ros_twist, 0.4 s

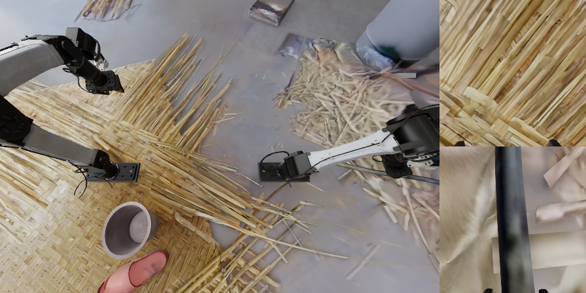R -1 -879 67, -34 -59 -73, -94 24 24, 32. L 328 363 222, 24 6 -97, 20 -98 -1, 59. Camera -128 -91 746, 36 0 -93, 0 -100 0

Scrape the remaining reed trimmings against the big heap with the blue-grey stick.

right_twist: {linear: {x: -0.083, y: 0.089, z: 0.116}, angular: {x: -0.10, y: -0.23, z: -0.25}}
right_gripper: {position: 0.000}
left_twist: {linear: {x: 0.000, y: 0.000, z: 0.000}, angular: {x: 0.00, y: 0.00, z: 0.00}}
left_gripper: {position: 0.060}
